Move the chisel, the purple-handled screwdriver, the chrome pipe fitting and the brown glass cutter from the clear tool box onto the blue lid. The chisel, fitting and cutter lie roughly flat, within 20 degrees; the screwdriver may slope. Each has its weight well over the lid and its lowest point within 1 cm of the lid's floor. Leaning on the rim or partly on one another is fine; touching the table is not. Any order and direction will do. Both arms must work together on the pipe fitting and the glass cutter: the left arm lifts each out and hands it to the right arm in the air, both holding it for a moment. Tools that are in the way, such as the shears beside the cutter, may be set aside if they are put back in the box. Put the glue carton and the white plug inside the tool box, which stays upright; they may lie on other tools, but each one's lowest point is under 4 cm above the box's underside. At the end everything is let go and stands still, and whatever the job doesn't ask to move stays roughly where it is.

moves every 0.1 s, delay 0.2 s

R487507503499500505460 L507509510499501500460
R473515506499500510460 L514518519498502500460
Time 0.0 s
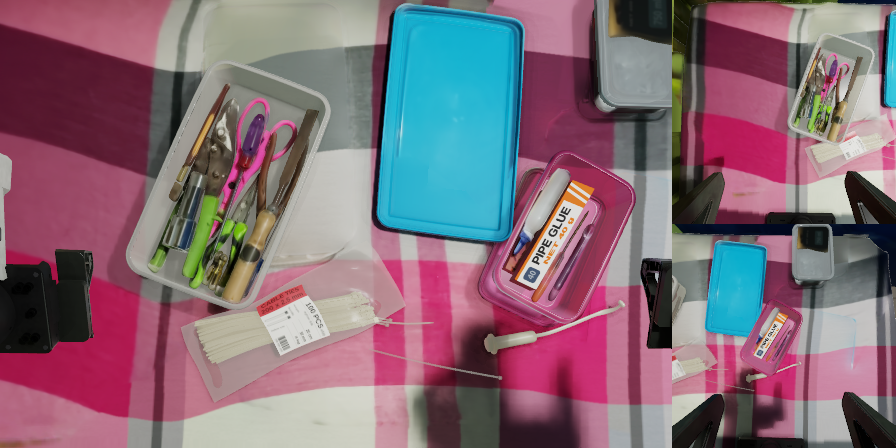C581 R574642261500588548600500500092 L438643265500589546600501498092

R453525510497501523460 L526532534494504500460
R439529512496502534474 L532541542491505500471
R432529511496503543486 L535547547488506501483
R430526510495502549500 L534548547487506501500
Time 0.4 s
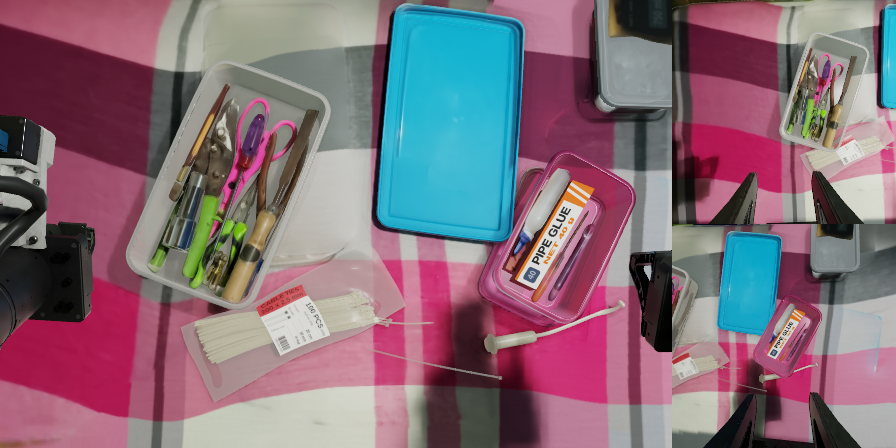C581 R568648263493589545600507502042 L443648270502590544600501493042

R431522506494501549500 L534544549488507502500
R432517504494499547500 L535536554491508502500
R438512502495498541500 L536532556494509503500
R444509501495498536500 L537533554494509503500
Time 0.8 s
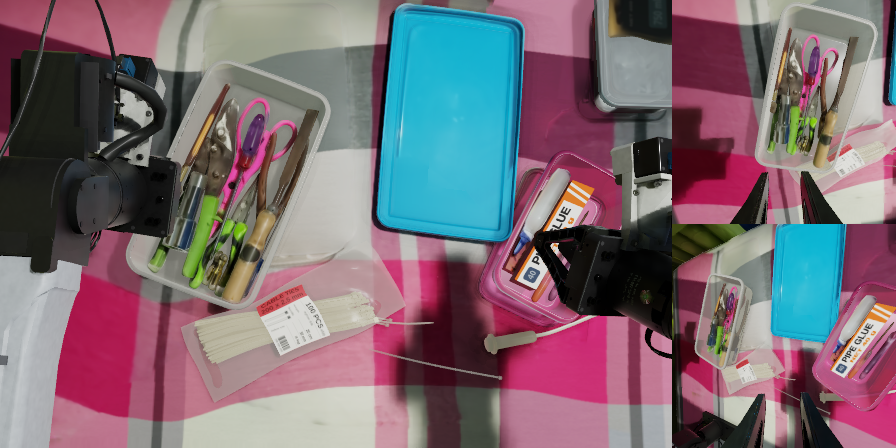C581 R547663270455579542586551498028 L456670287506597523598499482025

R452508501494498528500 L533538543495508503500
R457509501493498522500 L530541536497506502500
R465509503494499515500 L522533524500504501500
R473511503494500509500 L517523518503502501500
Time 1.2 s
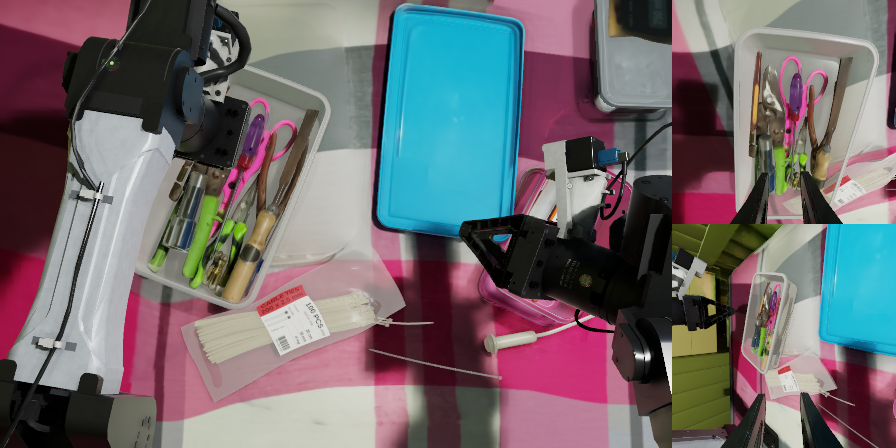C581 R531669273432560541566575500028 L468685302505599511596498472025

R483507501494500506500 L510508511503500501500
R491502500496501504500 L505503505
R496499501498501503500 L502504503
R496498500 L502502503
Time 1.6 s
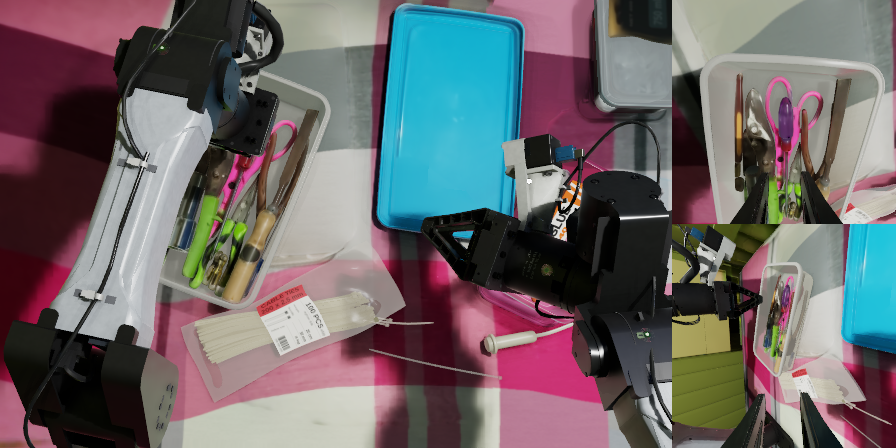C581 R523673274427556539560580497028 L473693307505599511595499469025

R497498500 L502501503
R497498500 L502501503
R497498500 L502500503
R498498499 L502499503
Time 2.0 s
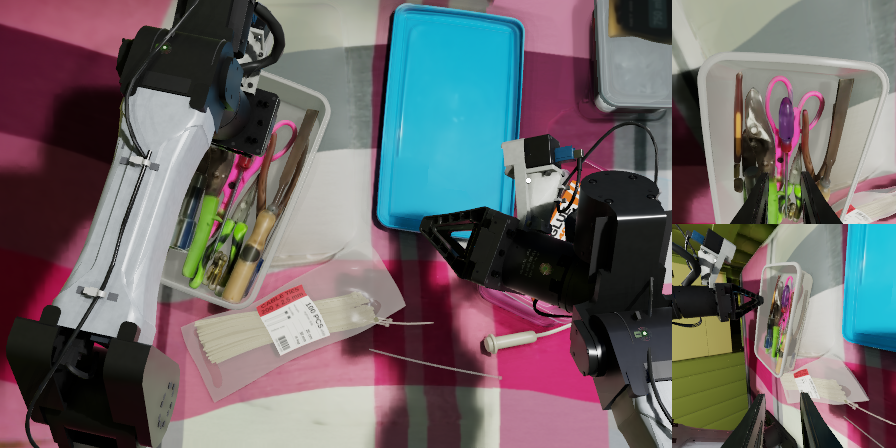C581 R523673275427556539559581495028 L473694307504599511595499470025

R498498499 L502497503
L501496503
L501497502
L500498501
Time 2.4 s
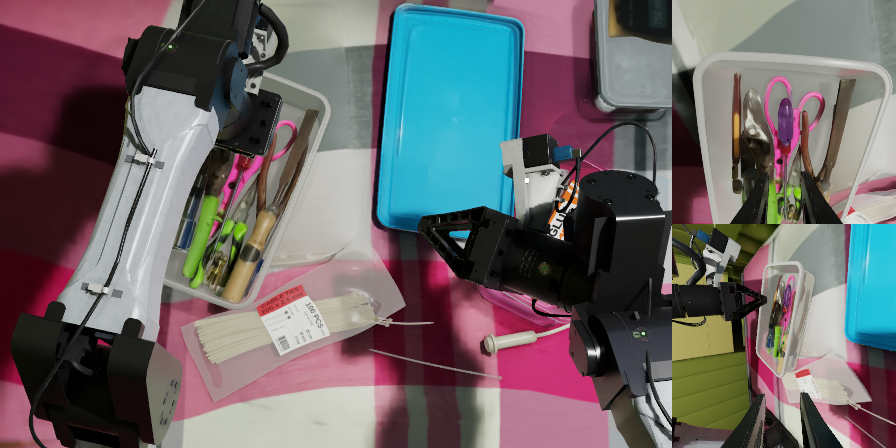C581 R522673275426555539558581495028 L473694307503599510595500470025

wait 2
L501512501
L502525502
L501539499
L500548493495499501500
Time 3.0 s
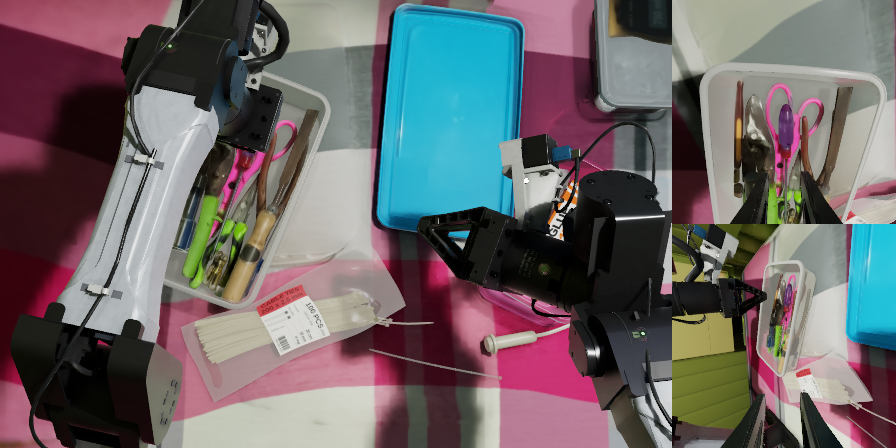C581 R522672274426555538558581495028 L474694309504599514595500470025

L499544492495499501500
L498539491495499501500
L498531491495500501500
L498527491496500501500
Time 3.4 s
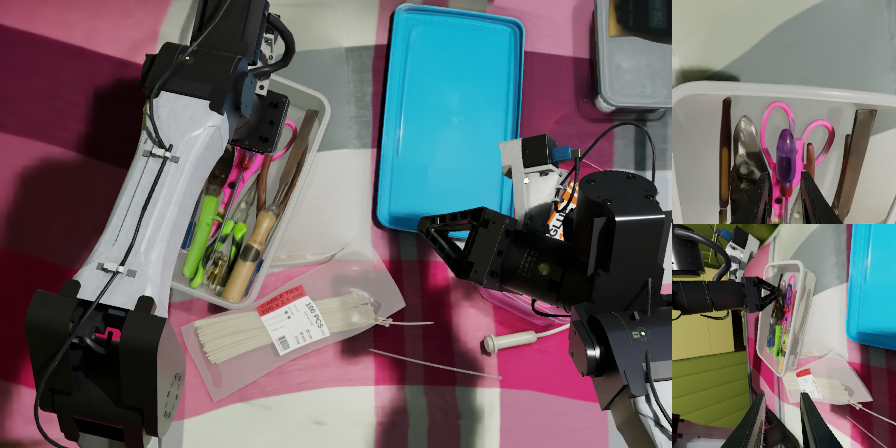C581 R522672274426555538558581495028 L475704311505599516596500471025

L498521491496500501500
L498516490496500501500
L498513490496500501500
L498512490496500500500
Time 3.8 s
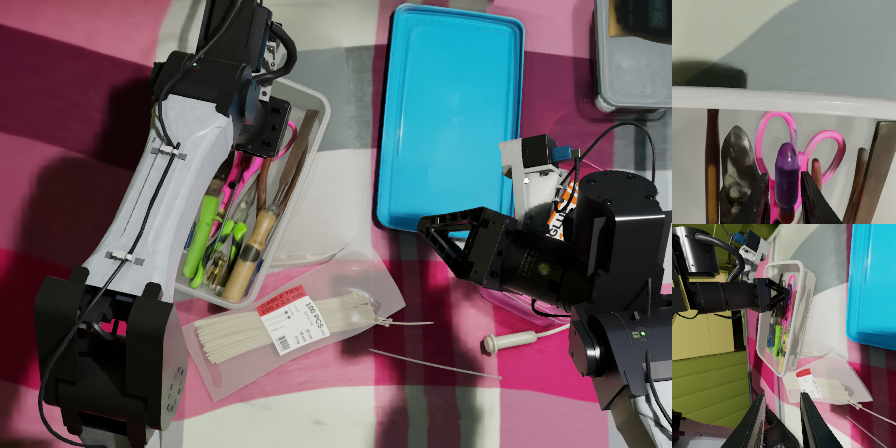C581 R522672274426555538558581495028 L475710311504599515596500471025

L498512490496500500500
L498512491496500500500
L499508493
L500505496
L500503497
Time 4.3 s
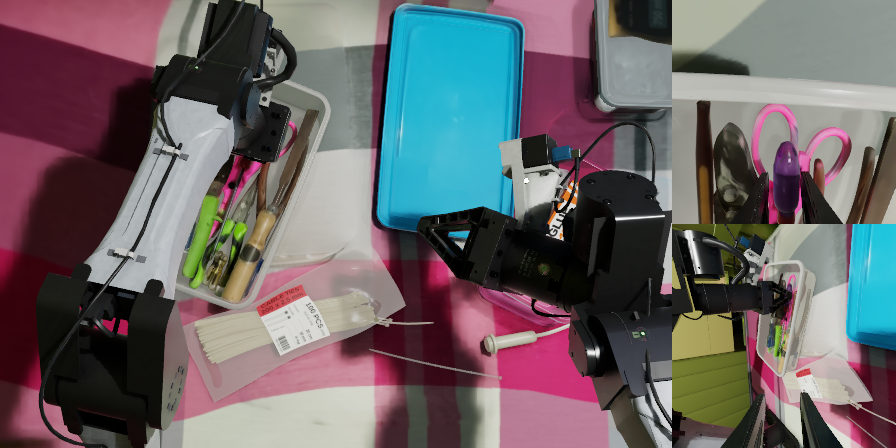C581 R522672274426555538558581495028 L474712310504599513596500471025

L500502498
hold
hold
hold
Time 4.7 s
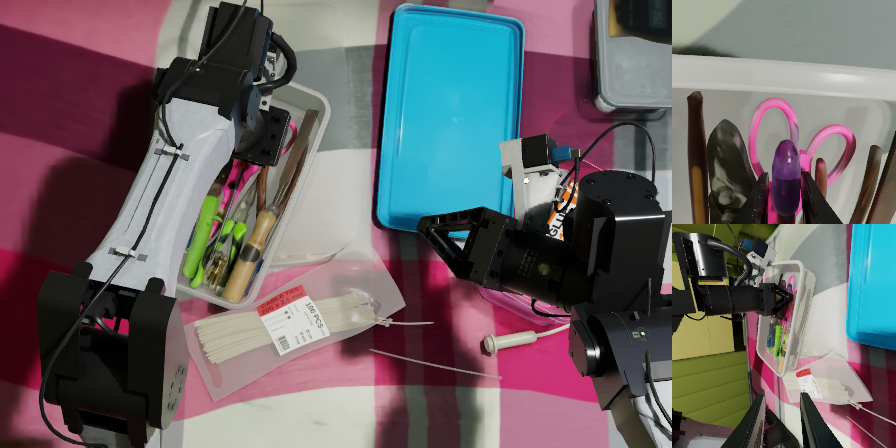C581 R522672274426555538558581495028 L474713309504599512596500471025

L500500500500500500481
L500499500500500500481
L499499500500500501489
L499499500500500501489
L499499500500500500489
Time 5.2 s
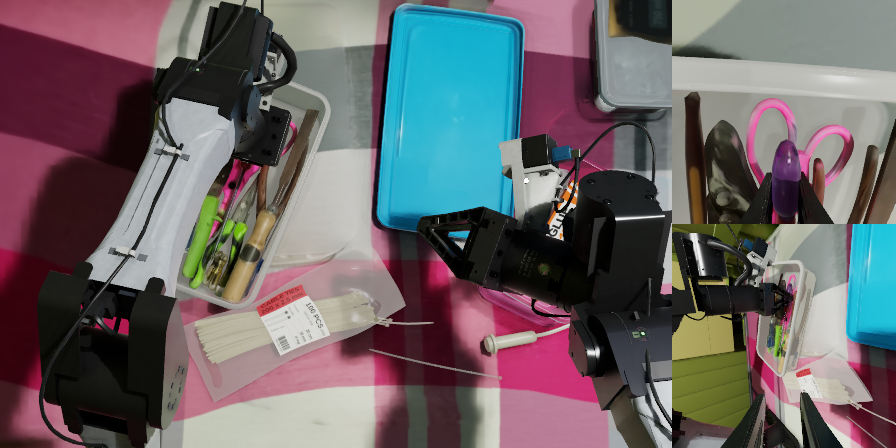C581 R522672274426555538558581495028 L474713309504599512596499471018

hold
L500492504
L501484508
L501477510
L502471514504500500490
L503462515505500499490
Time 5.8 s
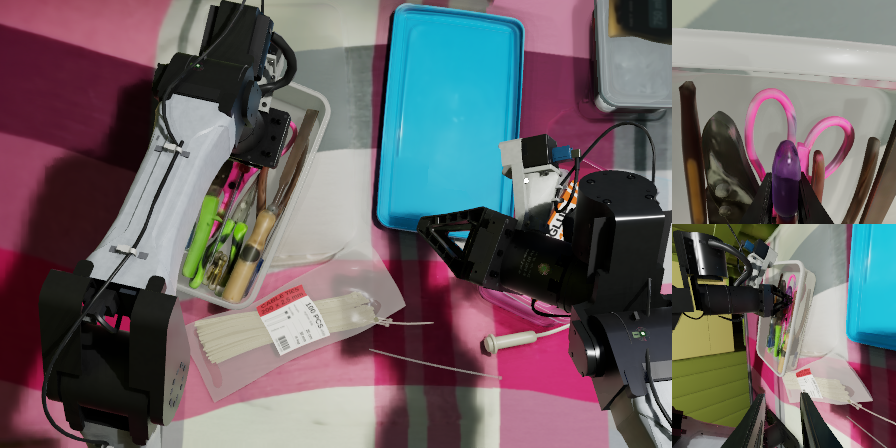C581 R522672274426555538558581495028 L474712308504600508596499471018

L503456518505500499490
L507448516504499496490
L511444513503498493490
L525447499501494481490
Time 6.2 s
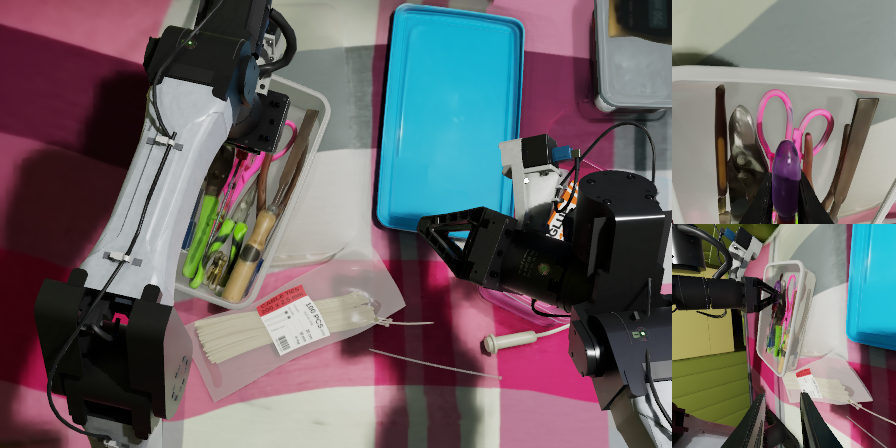C581 R522672274426555538558581495028 L475702310503600507596499471018

L539451486498491470490
L548455476495489462490
L553447472495488456490
L555444472497487453490
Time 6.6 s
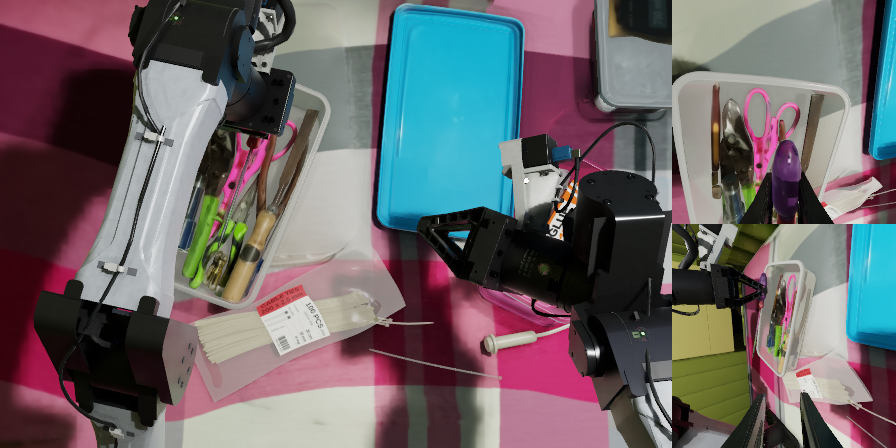C581 R522672274426555538558581495028 L481692308517598504596484477018

L555446473497487452490
L552455471495489456490
L549463470494491459490
L543472472494493467490
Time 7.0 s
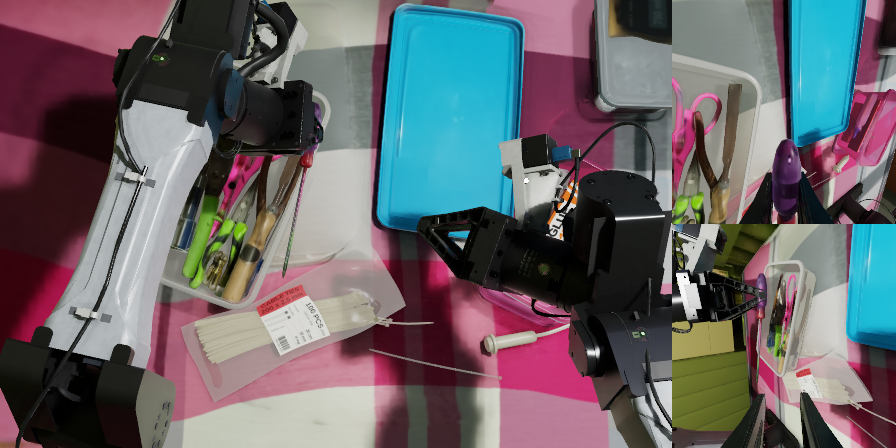C581 R522672274426555538558581495028 L496684302554584506584447489018

L541477472494496473490
L538479477495499481490
L533481482496500487490
L521479488498500491490
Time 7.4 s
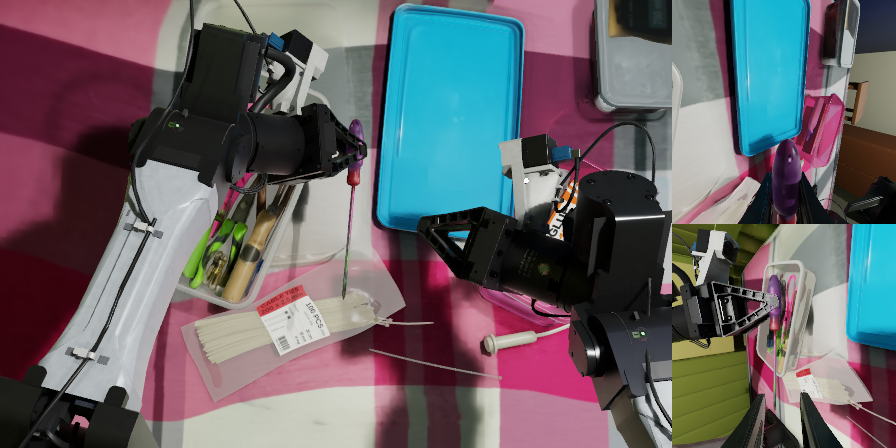C581 R522672274426555538558581495028 L508684296575565510566425498018

L512477491500500493490
L505475494501501494490
L504474495503501495490
L505473496504502495490
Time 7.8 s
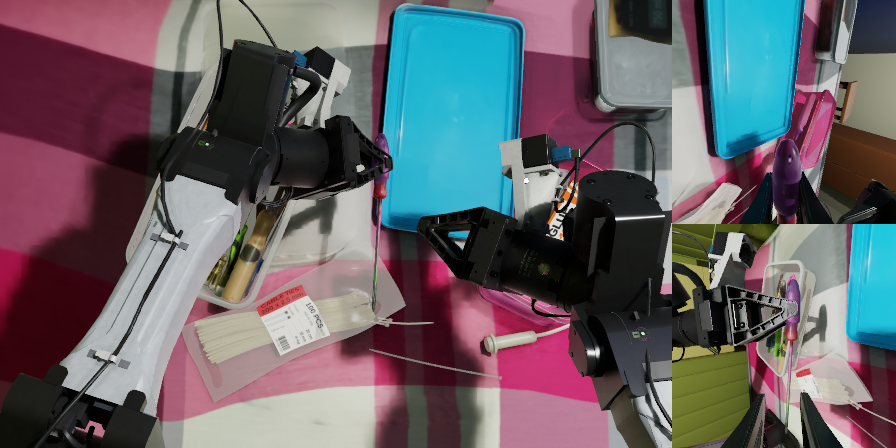C581 R522672274426555538558581495028 L513685294578562508562422504018

L504473496504502495490
L504477496504502495490
L503485497503502497490
L502494499
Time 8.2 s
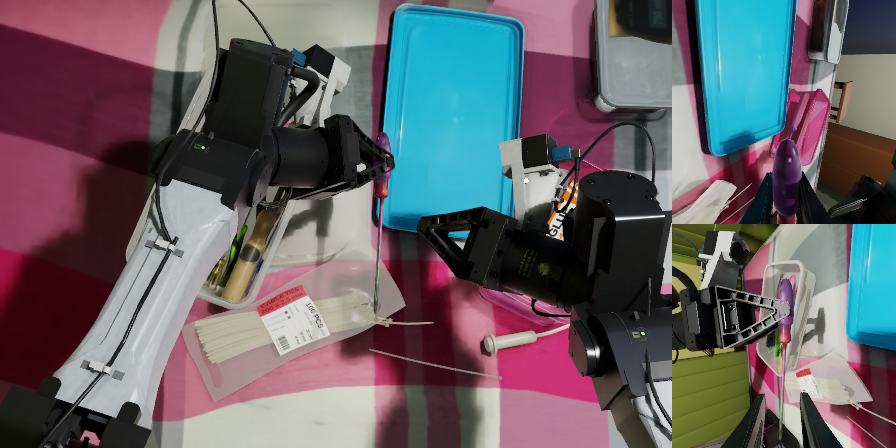C581 R522672274426555538558581495028 L514682293579561509561421503018

hold
hold
hold
R492505501499502500500
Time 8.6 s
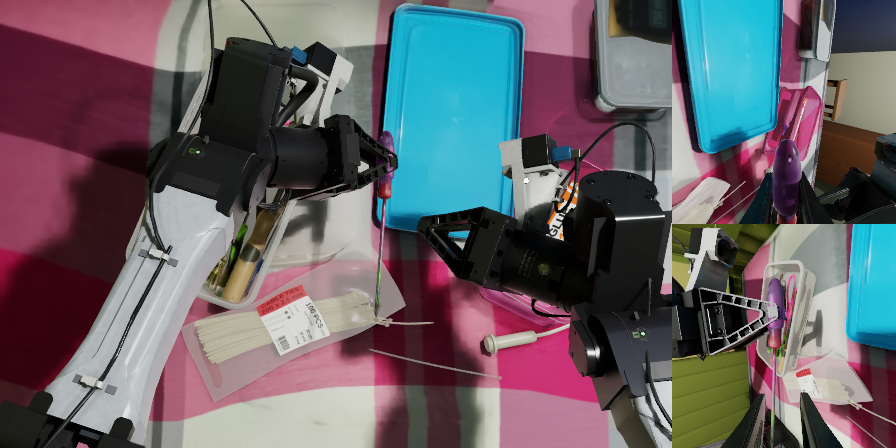C581 R522672274426555538558581495028 L514679293581558509558419501018

R483510502497505500500
R482516500494506499500
R488523499491507498500
R494522503493507498500
R495523504494505498500
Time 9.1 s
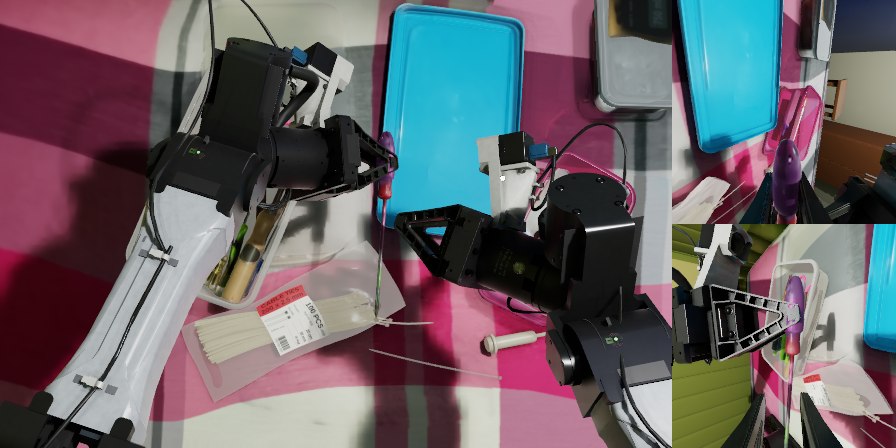C581 R516671275425553540557582498028 L514679292581558509558419501018

R494525504493504498500
R493527504493503498500
R491526505493503497500
R490524505494502497500
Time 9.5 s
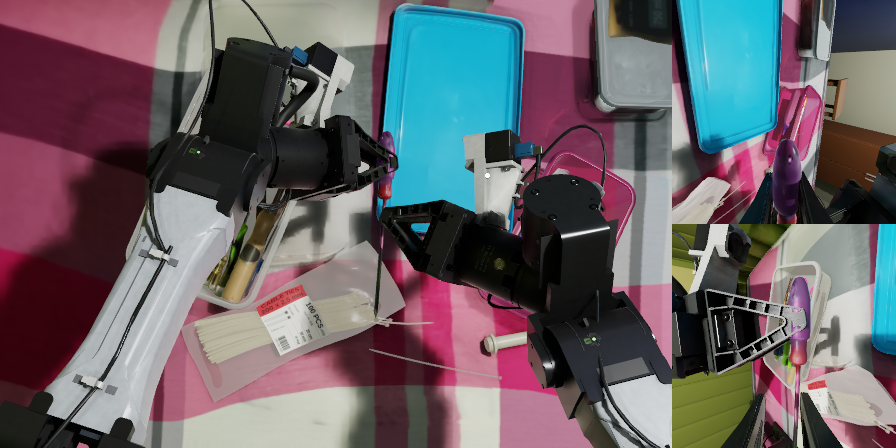C581 R512673277426553542556582495028 L514678292581558509558419500018

R494521504494502497500
R499515504496503498500
R501511504497503498500
R501511503497502498500
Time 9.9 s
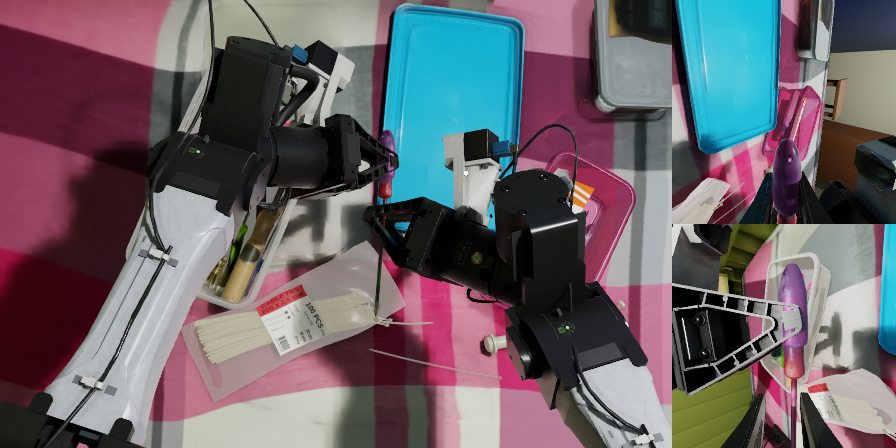C581 R509676278427555540557582492028 L514678293581558509558419499018

R501511502497501498500
R502511503498501498500
R502509502
R501506501
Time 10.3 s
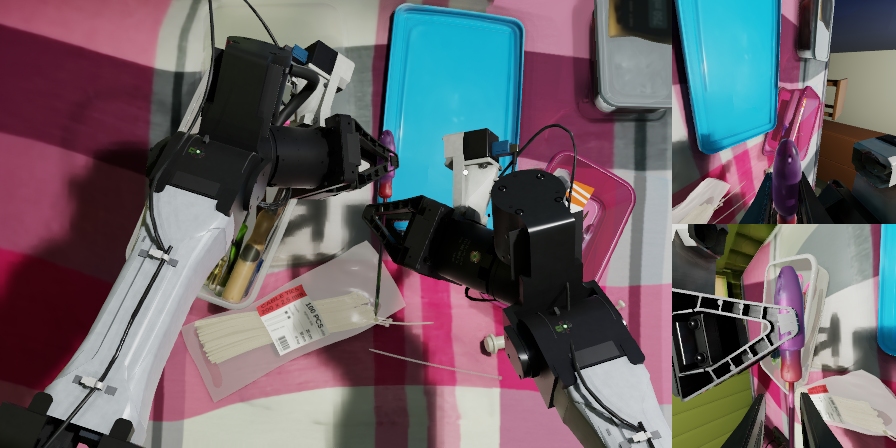C581 R509677278427555541557582491028 L514678293581558509558419499018

R501503501
R501503500
hold
hold
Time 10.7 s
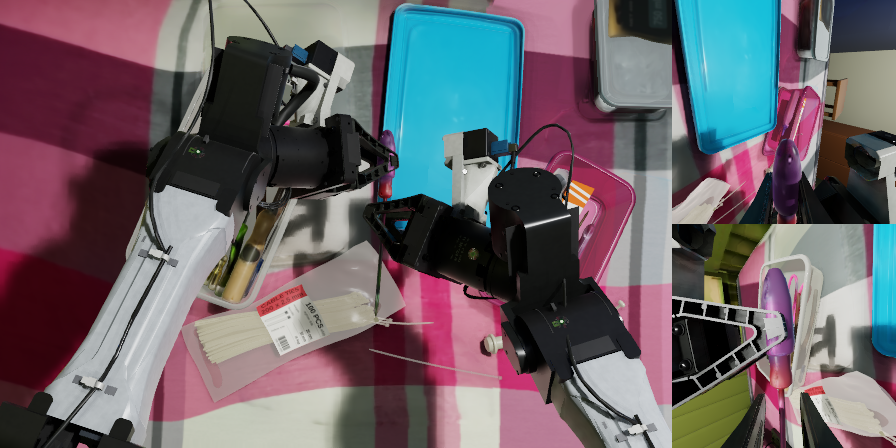C581 R509679279428557541558581489028 L514678293581558509558419499018

hold
R500501499500500500472
R500501499500500500472
R500502499499500500491
hold
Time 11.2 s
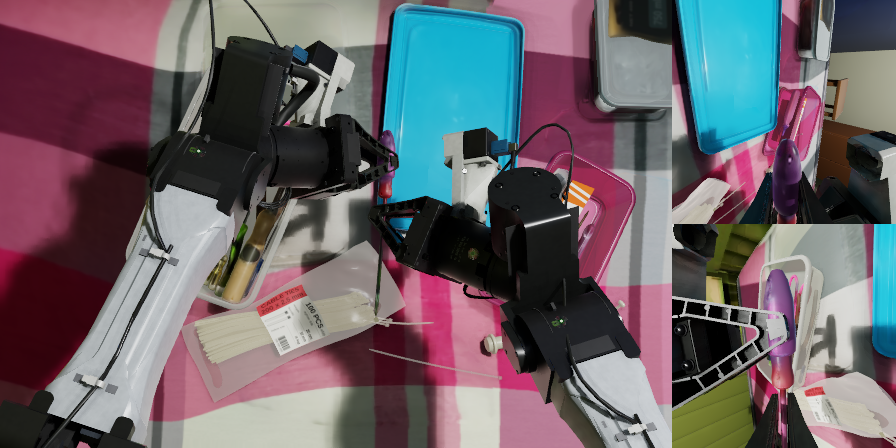C581 R509678279428557541558581490008 L514678293581558509558419500018

hold
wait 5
L500500500500500500516
L500500500500500500516
L488489502500500500511
